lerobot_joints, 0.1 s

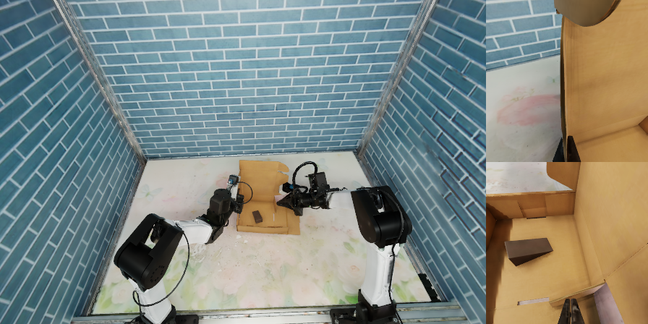R joints 10 117 63 1 -52 -50, 411 -101 49, 23 84 -49, 97 -23 5, 0. L joints -32 103 46 36 -10 -1, 431 74 121, 87 -34 -35, -36 -93 1, 2. Camera -115 43 857, 69 0 -72, -3 -100 -3
{"right_j1.pos": 10.1, "right_j2.pos": 116.9, "right_j3.pos": 62.9, "right_j4.pos": 0.9, "right_j5.pos": -52.2, "right_j6.pos": -50.5, "right_grip.pos": 0, "left_j1.pos": -31.9, "left_j2.pos": 102.8, "left_j3.pos": 46.3, "left_j4.pos": 36.3, "left_j5.pos": -9.9, "left_j6.pos": -1.4, "left_grip.pos": 2}

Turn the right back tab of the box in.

{"right_j1.pos": 11.2, "right_j2.pos": 118.2, "right_j3.pos": 62.6, "right_j4.pos": 3.1, "right_j5.pos": -50.5, "right_j6.pos": -48.5, "right_grip.pos": 0, "left_j1.pos": -31.9, "left_j2.pos": 102.8, "left_j3.pos": 46.3, "left_j4.pos": 36.4, "left_j5.pos": -9.9, "left_j6.pos": -1.4, "left_grip.pos": 0}
